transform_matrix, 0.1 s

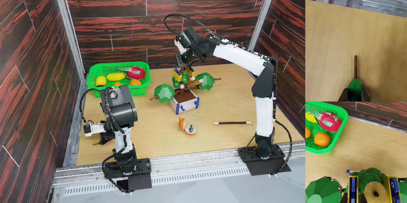R 379 21 286, 68 21 -71, 29 -96 -1, 15. L 157 424 14, -11 46 -88, 98 21 -1, 20. Camera -462 256 835, 72 -9 -68, -12 -99 0
right matrix: 0.678 0.289 0.676 0.379 0.199 -0.957 0.209 0.021 0.707 -0.007 -0.707 0.286; gripper: 0.015
left matrix: -0.181 0.978 -0.105 0.157 0.861 0.210 0.463 0.424 0.475 -0.007 -0.880 0.014; gripper: 0.020

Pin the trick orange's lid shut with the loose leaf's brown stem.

right matrix: 0.679 0.291 0.674 0.378 0.200 -0.957 0.212 0.021 0.706 -0.009 -0.708 0.286; gripper: 0.013
left gripper: 0.009
